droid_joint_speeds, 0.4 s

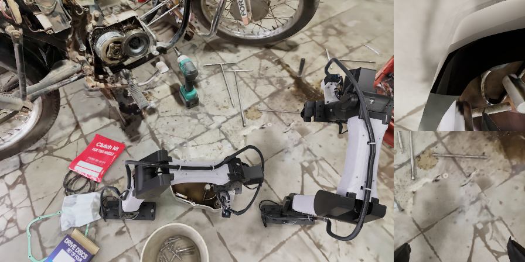R joints -13 76 99 -84 -6 -10, 274 -353 318, 49 0 -87, -1 -100 -1, 92. L joints -79 115 89 -63 -6 104, 89 -65 69, 11 0 -99, 6 100 1, 37. Camera -160 38 960, 49 2 -87, 3 -100 0

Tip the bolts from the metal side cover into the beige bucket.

[0.00, 0.00, 0.00, 0.00, 0.00, 0.00, 0.00, 0.00, -0.07, 0.34, -0.43, 0.08, 0.00, 0.59]
